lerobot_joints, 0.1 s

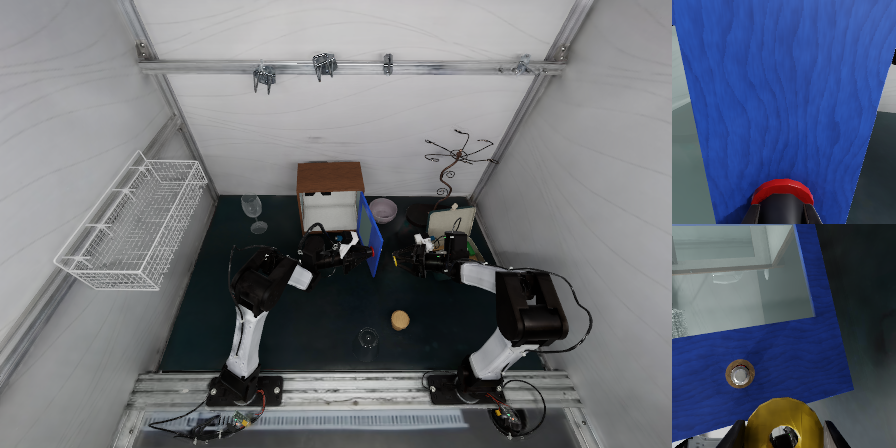R joints 0 97 45 8 -64 52, 357 -151 120, 32 90 -31, -14 -28 -95, 43. L joints -30 123 56 67 49 0, 373 -48 135, 21 -98 0, -98 -21 1, 23. Camera -130 65 883, 64 -1 -77, -1 -100 1
{"right_j1.pos": 0.4, "right_j2.pos": 97.2, "right_j3.pos": 45.2, "right_j4.pos": 7.9, "right_j5.pos": -63.6, "right_j6.pos": 52.0, "right_grip.pos": 46, "left_j1.pos": -29.6, "left_j2.pos": 123.0, "left_j3.pos": 55.5, "left_j4.pos": 66.9, "left_j5.pos": 49.0, "left_j6.pos": -0.3, "left_grip.pos": 25}

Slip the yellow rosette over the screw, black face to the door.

{"right_j1.pos": 0.8, "right_j2.pos": 107.7, "right_j3.pos": 49.5, "right_j4.pos": 27.7, "right_j5.pos": -76.9, "right_j6.pos": 76.7, "right_grip.pos": 35, "left_j1.pos": -29.4, "left_j2.pos": 123.3, "left_j3.pos": 55.4, "left_j4.pos": 67.8, "left_j5.pos": 49.7, "left_j6.pos": -39.7, "left_grip.pos": 0}
